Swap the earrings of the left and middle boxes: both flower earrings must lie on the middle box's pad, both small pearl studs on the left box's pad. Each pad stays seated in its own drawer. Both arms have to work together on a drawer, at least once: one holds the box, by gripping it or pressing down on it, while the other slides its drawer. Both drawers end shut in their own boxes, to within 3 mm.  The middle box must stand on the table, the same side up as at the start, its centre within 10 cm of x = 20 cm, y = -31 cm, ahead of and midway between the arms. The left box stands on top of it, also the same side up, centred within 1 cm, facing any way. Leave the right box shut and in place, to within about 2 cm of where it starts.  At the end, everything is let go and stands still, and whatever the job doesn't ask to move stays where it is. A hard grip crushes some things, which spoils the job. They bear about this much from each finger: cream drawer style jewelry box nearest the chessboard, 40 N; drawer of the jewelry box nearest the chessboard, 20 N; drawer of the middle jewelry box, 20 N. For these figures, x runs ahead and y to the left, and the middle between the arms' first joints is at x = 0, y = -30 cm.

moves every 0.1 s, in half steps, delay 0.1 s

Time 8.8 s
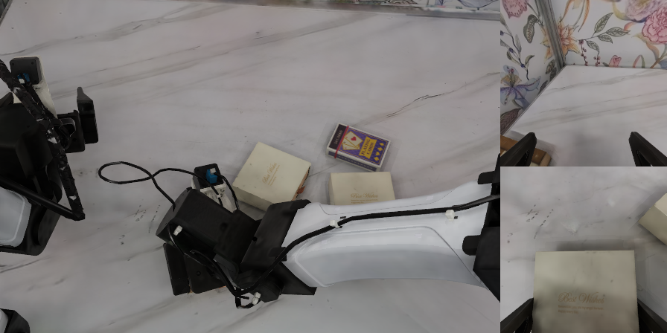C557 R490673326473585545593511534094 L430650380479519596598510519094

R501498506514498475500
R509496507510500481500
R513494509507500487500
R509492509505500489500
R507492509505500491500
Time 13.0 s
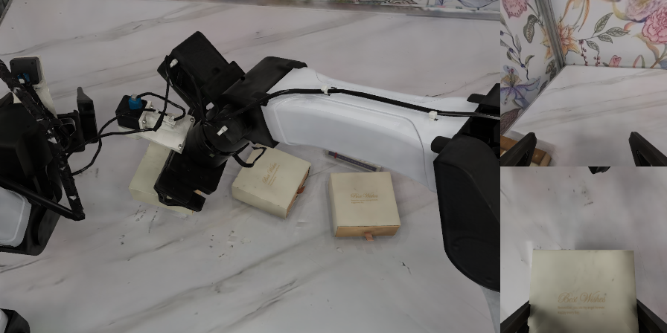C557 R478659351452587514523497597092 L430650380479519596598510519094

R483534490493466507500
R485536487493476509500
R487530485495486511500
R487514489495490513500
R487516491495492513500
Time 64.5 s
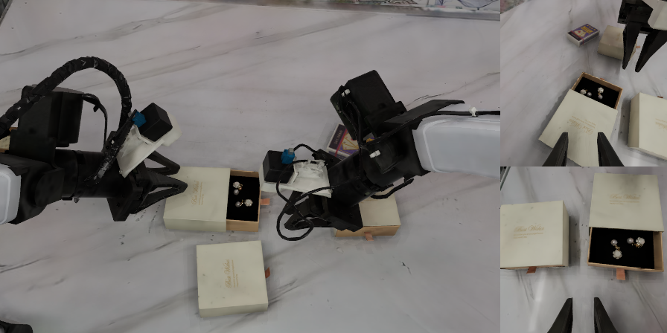C557 R518668333437577490490505599022 L481657347578555529538496407030

R471476422504458520500 L509472471507514507500
R471482426504460522500 L519486448505524514500
R472482440504468520500 L520492454505524514500
R470486461504476520500 L519498450507526513500
R466486483504484522500 L519500446507526515500
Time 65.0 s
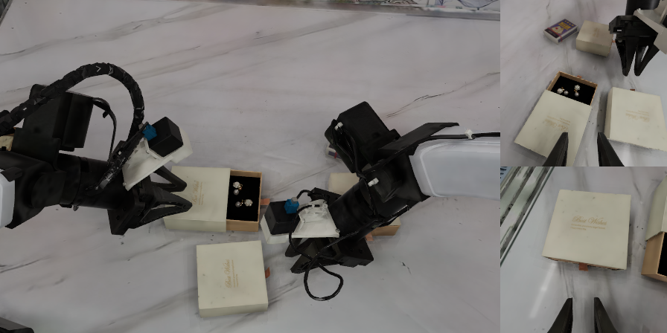C557 R519671320440577478472506596022 L484656337578560518526495404030

R465488491504488522500 L519498450509526513500
R465484493504490522500 L523500444509528515500
R463482495504492520500 L519504448507526515500
R464480497502492520500 L521504448507526513500
R464478497502492520500 L516504460509520511500
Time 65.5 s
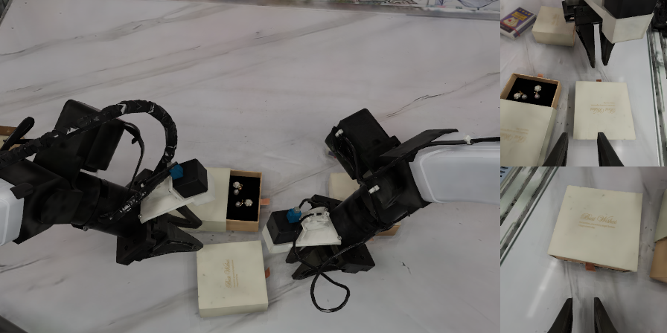C557 R519672320440577478471504596022 L489659322574567501506495400030

R464478497502492518500 L512502475511516509500
R466478497502492518500 L510502483511512507500
R465478495502492518500 L509502489509510505500
R466478497502492518500 L507502493508508503500
R466478497502492518500 L504506500508504501500
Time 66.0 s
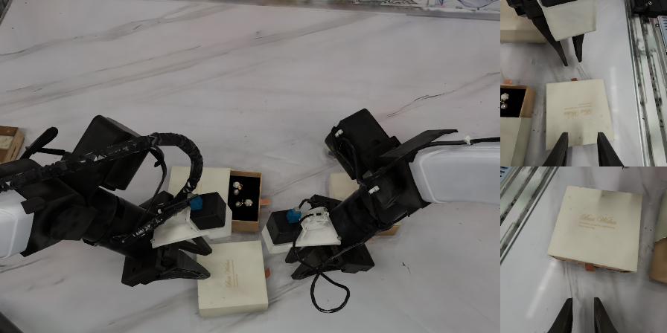C557 R519672320439577478471504596022 L491660316570571494496495400030

R465478495502492518500 L502510504508502501500
R466478497502492518500 L503516506508500499500
R466478497502492518500 L503516508508500499500
R466478497502492518500 L505510512508500497500
R465478495502492518500 L505500516510500497500
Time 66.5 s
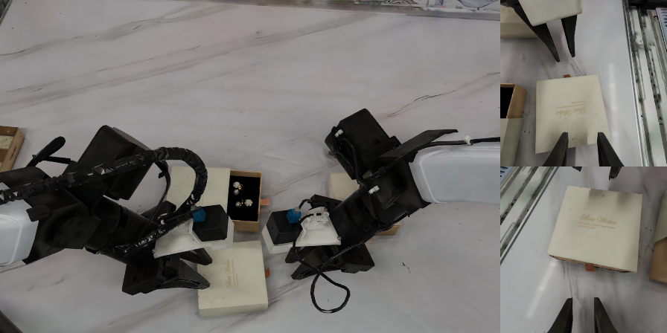C557 R519672320439577478471504595022 L491664314569572493495495400030

R465478495502492518500 L507496515510500495500
R468480497500494516500 L505496514510500497500
R472482501500494516500 L505496512508500497500
R474482500499496514500 L503496512508500497500
R474482500501496514500 L503496512508500497500
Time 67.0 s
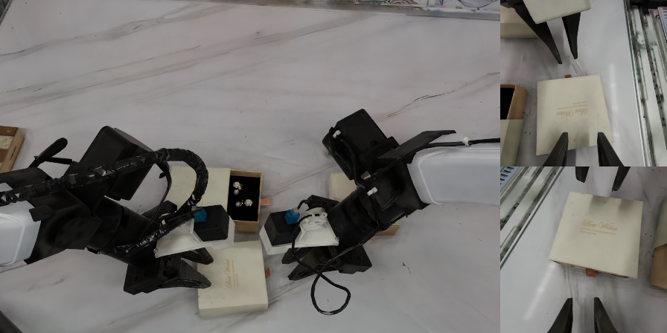C557 R518672319438575477469503595022 L491664315569572493495496400030

R476482500501496514500 L503496512508500497500
R476482500501496514500 L503496512508500497500
R476484498499496514500 L503496512508500497500
R476484498499496512500 L503498510508500497500
R476484498499496512500 L503498508
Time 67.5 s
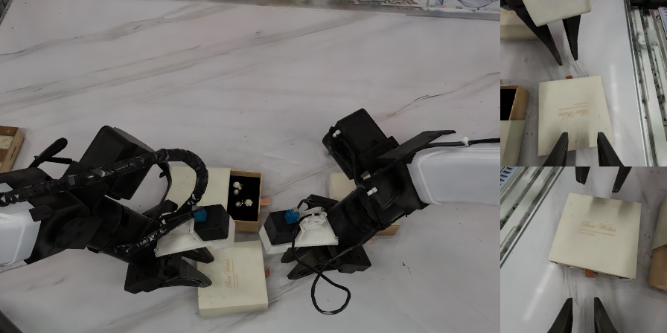C557 R518671319438575478469502595022 L491663315570571494495497400030

R478484498499496512500 L502500504
R478484498499496512500 L500498504
R478484498499496512500
R478484498499496512500
R478484498499496512500
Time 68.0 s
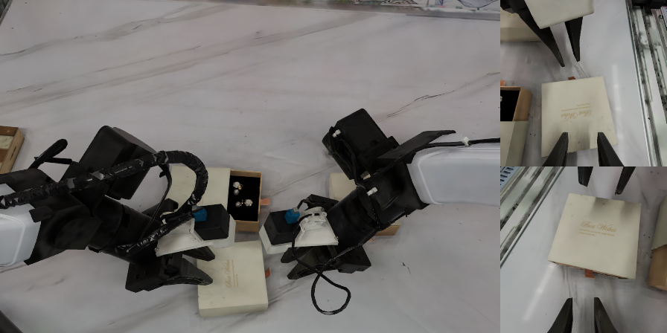C557 R518671319437575478469502595022 L492663316570571495495499400030

R480486500499496512500
R484488502501498508500
R488492503
R492494505
R492494505
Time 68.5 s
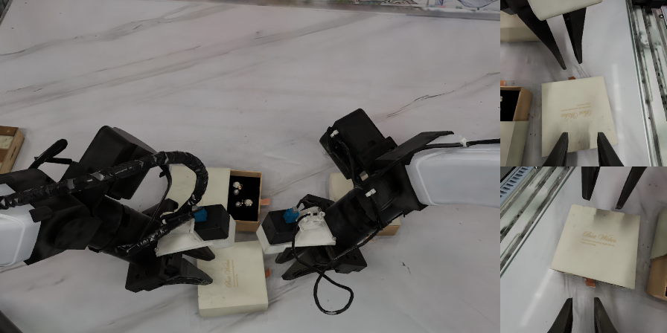C557 R516670319435572476467501594022 L492663316570571495495499400030

R494496505
R494496505
R494496505
R494496505
R494496505
R496496504
R496496504
R496496502
R498498502
hold
R498498502
R498498502
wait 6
R494510503 L502514504
R490520503 L505524508
R490522503 L507528507
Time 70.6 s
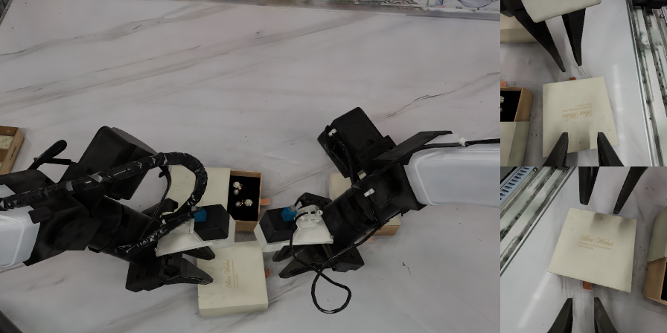C557 R514670319434572477467501594022 L492664316570571496495500400030

R490522503500498500500 L507526505
R492520503 L507518505
R490520501 L505516506
R488516501 L503518506
R488512501 L502520504
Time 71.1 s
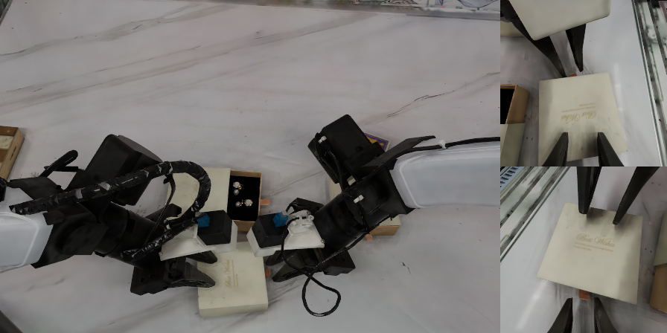C557 R512674319434572476466501594022 L492668317570571496495500400030

R488508501 L502514502
R488508501 L502510502
R490506501 L502504502
R494504503 L500506500
R498504504 L500506498
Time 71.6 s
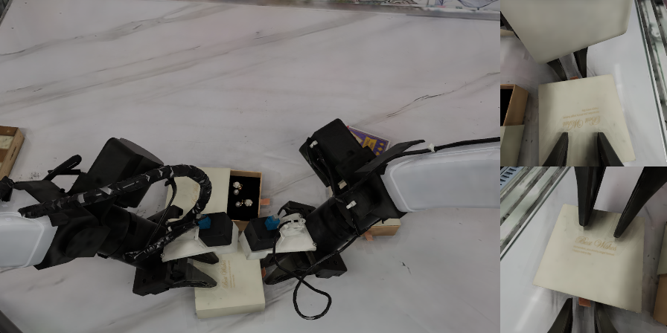C557 R510675319434571475466501594022 L493669317571571496495500400030

R500504504 L500506498
R502504502 L500506498
R502504502 L500506498
R502504502 L500506498
R502504502 L500506498
R502506502 L498506500
R502504502 L498506500
R502504502 L498506500
R502506502 L500506498
R502504502 L500504498
R502506502500500498495 L500504498
R502504502500500498495 L500504498
R502504502500500498493 L500504498
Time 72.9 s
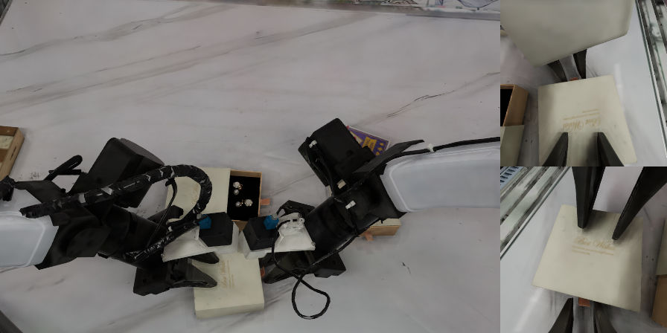C557 R510675319434571476466501594018 L493670317571571496495500400030

R502504500500500498493 L500504498
R504504500500500498493 L498504498
R504504500500500498495 L498504498
R504504500 L498504498
R504504500 L500504498
